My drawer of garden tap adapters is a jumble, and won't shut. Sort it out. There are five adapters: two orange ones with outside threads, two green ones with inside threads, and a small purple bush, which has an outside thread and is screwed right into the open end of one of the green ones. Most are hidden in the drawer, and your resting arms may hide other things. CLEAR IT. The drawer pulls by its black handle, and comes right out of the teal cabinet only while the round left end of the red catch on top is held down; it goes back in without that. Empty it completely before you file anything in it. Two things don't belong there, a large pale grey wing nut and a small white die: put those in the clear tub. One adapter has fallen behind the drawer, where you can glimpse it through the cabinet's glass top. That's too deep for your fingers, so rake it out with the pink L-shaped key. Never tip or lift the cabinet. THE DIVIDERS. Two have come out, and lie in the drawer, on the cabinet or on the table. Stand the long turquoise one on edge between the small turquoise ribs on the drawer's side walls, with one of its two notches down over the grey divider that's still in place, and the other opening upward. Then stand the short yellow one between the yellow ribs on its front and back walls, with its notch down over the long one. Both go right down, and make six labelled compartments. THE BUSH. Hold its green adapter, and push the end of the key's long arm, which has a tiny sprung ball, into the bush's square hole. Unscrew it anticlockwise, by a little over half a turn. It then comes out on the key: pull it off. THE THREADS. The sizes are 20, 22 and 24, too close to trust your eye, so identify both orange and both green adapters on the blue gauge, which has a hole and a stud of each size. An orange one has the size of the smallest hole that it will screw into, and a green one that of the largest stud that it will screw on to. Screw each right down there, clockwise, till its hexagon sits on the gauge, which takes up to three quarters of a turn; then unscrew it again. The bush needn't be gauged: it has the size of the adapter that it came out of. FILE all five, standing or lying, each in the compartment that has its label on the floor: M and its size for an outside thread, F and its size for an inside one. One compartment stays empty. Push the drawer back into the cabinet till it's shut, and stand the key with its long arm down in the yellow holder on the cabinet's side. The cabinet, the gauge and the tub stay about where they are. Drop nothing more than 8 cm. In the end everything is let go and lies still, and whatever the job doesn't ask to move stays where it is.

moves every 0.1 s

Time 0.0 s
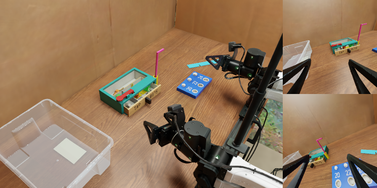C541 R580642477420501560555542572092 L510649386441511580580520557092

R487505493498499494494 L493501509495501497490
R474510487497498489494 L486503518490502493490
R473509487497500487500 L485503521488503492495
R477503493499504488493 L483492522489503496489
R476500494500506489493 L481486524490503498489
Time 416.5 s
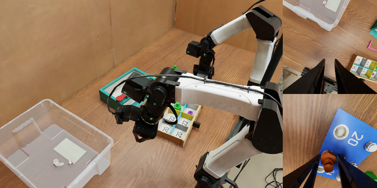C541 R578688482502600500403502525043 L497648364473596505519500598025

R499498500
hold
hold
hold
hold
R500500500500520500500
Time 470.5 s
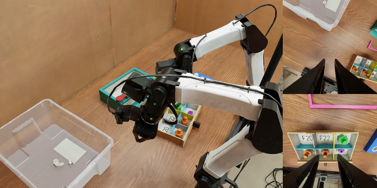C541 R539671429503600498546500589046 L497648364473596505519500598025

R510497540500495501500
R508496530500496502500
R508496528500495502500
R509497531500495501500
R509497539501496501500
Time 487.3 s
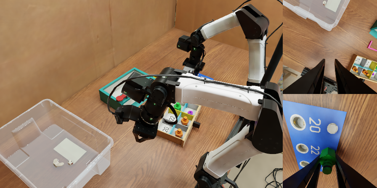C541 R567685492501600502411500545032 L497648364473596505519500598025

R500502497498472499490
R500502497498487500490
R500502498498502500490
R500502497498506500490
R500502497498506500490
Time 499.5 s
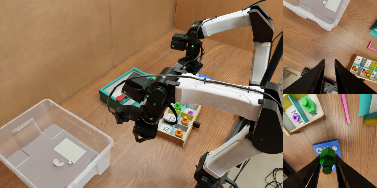C541 R556670469500600499439501579032 L497648364473596505519500598025

R485503467501532499490
R484503467501531499490
R484503468501531499490
R482504468501531499490
R480504468501532499490
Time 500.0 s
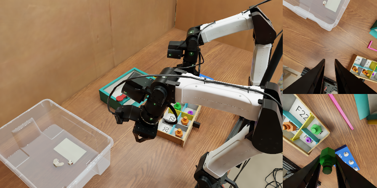C541 R550670455500600499468501595032 L497648364473596505519500598025

R480506468501532499490
R481508467501532498490
R481507467501531498490
R481507467501531498490
R481507467501531498490
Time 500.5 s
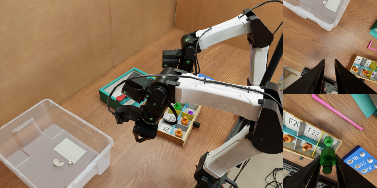C541 R543670440500600498502502600032 L497648364473596505519500598025

R481508467501531498490
R486508478501523499490
R488508481501522499490
R488508483501520499490
R487509480501518499490
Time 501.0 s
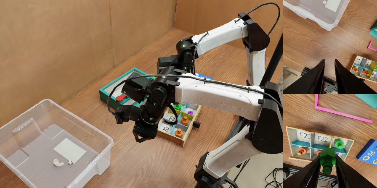C541 R538670431499600498529502596032 L497648364473596505519500598025

R491509484501514498490
R493512489501511498490
R493514492501509498490
R493515493501507499490
R493515492501505499490
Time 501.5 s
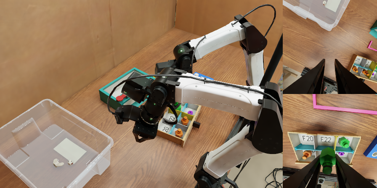C541 R537673427501600498540501591032 L497648364473596505519500598025

R492515492501504500490
R492516492501504499490
R493516493501504499490
R493513494501503499490
R493510495
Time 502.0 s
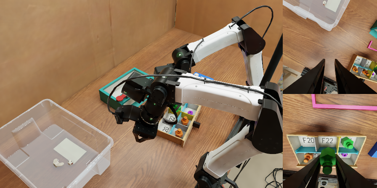C541 R537675426502600498545501590032 L497648364473596505519500598025

R494509496
R494508497
R494508497
R496507498
R497504499
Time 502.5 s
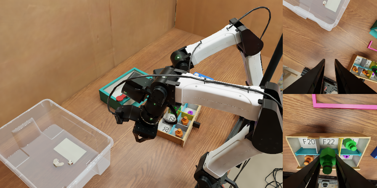C541 R536677425502600498545500589032 L497648364473596505519500598025

R498501500
R498500501
hold
hold
hold
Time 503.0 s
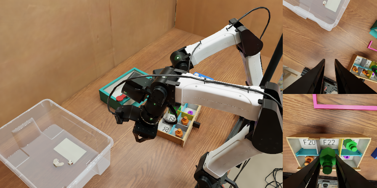C541 R535677425502600499545500589032 L497648364473596505519500598025

hold
hold
R501508500
R502517501
R506523501
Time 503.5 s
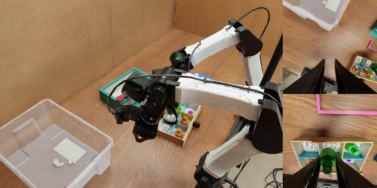C541 R532679424497600499545502589032 L497648364473596505519500598025

R513526502501500496490
R513523502501500495490
R512519502501500496490
R511517501500500496490
R512516501500500496490
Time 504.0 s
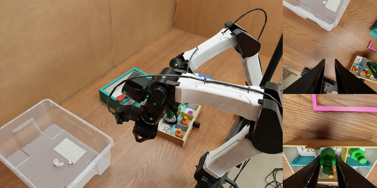C541 R532684425498600499545502589032 L497648364473596505519500598025

R512515501500500496490
R511515501500500496490
R511516501500500496490
R511515501500500496490
R513512501500500495490
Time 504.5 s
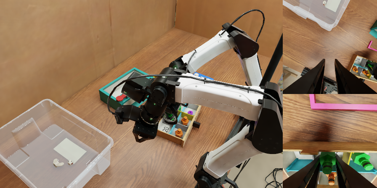C541 R532688425498600499545502589032 L497648364473596505519500598025

R512509501500500496490
R511508501500500496490
R512507501500500496490
R511507501500500496490
R509506501500500497490
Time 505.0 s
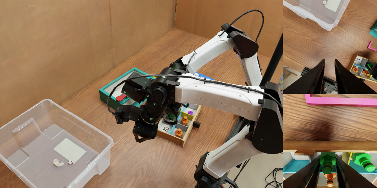C541 R534689425500600499545501589032 L497648364473596505519500598025

R506503501
R504502500
hold
hold
hold
R500499500500500500514
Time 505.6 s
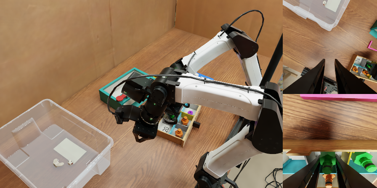C541 R535690425501600499545500589032 L497648364473596505519500598025

R500499500500500500512
R500499500500500500510
hold
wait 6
R495479499
R491459498
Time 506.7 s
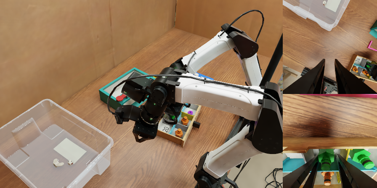C541 R537688425506600500545497589043 L497648364473596505519500598025

R485446498499498503500
R482442498499496507500
R488454502500489505500
R488463505501482505500
R487470510502476504500
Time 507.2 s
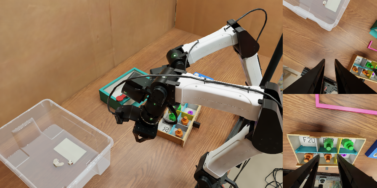C541 R535674425507600501536497593043 L497648364473596505519500598025

R487474516503474503500
R485480521503472502500
R485487526503472500500
R485494531503472498494
R486500532504472497494
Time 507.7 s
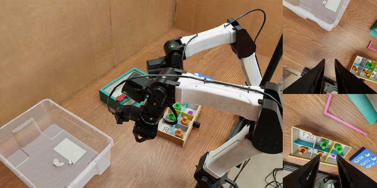C541 R531668431508600504505495600039 L497648364473596505519500598025

R486501531504472496494
R486500531504471496500
R484499531503471497500
R485499532503471496500
R485499532503472496495
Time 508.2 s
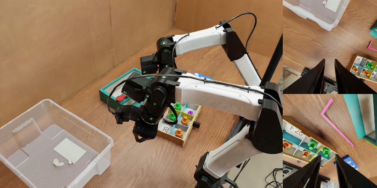C541 R527669440511599510472494596034 L497648364473596505519500598025

R485500531504472496495
R486501530504471496495
R488502529503471495500
R489505528503472494500
R489507526503472494500
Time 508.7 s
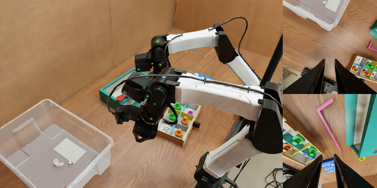C541 R523670448513598515445494583029 L497648364473596505519500598025

R491512523503472493500
R493516520503472493500
R495520518502473493500
R496522516502475493500
R500520514502481493500
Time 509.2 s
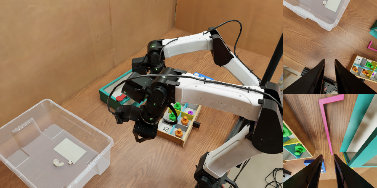C541 R520676452513597522419498559029 L497648364473596505519500598025

R502521512502486493500
R502519511502490495500
R502518510501493496500
R503517509501495496500
R503516509501496496500
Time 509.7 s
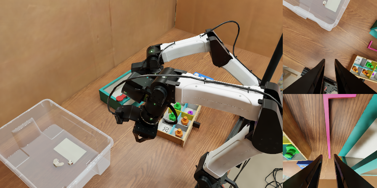C541 R520681453514596524413500550029 L497648364473596505519500598025

R503516509501496496500
R503517509501496497500
R502515509501497497500
R503511508501498497500
R503508508501499497500
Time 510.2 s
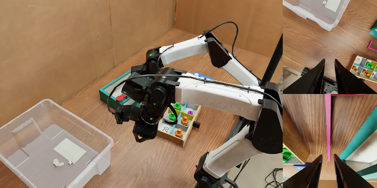C541 R520685453515596524412502547029 L497648364473596505519500598025

R502507508
R502507508
R501506508
R501504507
R500501505
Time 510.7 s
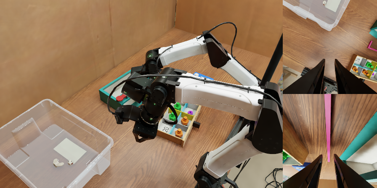C541 R520686455517595525412503547029 L497648364473596505519500598025

R500500503
hold
hold
hold
R500502500500500501494
R502504500500500501494
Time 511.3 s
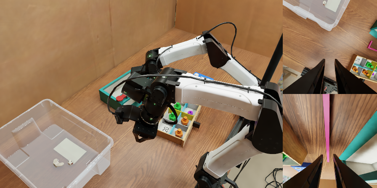C541 R520687456516595525411503546026 L497648364473596505519500598025

R506507500
R509506500
R507502500500501500500
R504497500
R502494500
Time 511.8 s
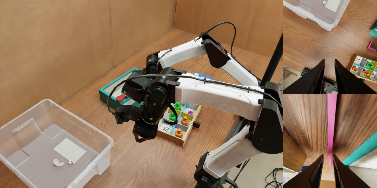C541 R522691456518595525411504546023 L497648364473596505519500598025

R501493500
R501493500
R501492500
R501492500
R500492500
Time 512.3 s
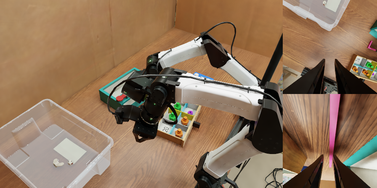C541 R523692456519595525412505546023 L497648364473596505519500598025

R498490500
R497491500
R498493500
R499497500
hold
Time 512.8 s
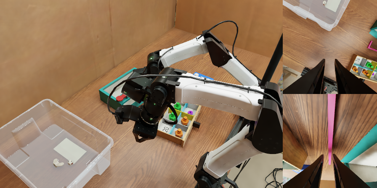C541 R522689456516595525412503547023 L497648364473596505519500598025

hold
R500505500
R500508500
R501510500
R502512500
R502513500
R503514499
